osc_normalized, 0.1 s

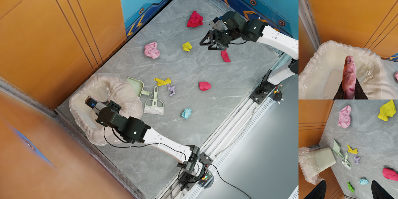R 371 -155 246, 48 50 -71, -50 -51 -70, 71. L 517 411 346, 85 -3 -52, 8 -98 19, 14. Camera 190 471 1410, 17 -20 -97, -74 -67 1

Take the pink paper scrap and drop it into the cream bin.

[0.000, 0.000, 0.000, 0.000, 0.000, 0.000, -0.56, 0.000, 0.000, 0.000, 0.000, 0.000, 0.000, 0.78]
